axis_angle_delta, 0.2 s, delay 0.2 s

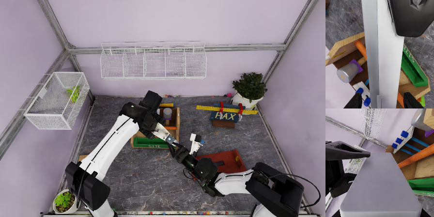R 293 34 187, 71 69 8, 34 -24 -91, 67. L 351 99 228, 33 -24 -91, -67 62 -40, 49. Camera -60 60 872, 64 1 -77, 0 -100 -2

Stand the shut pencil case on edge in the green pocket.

right gripper: 5.0
left position: 0.1 0.0 -0.7; rotation: -0.66 0.72 -0.21 0.6; gripper: 5.0
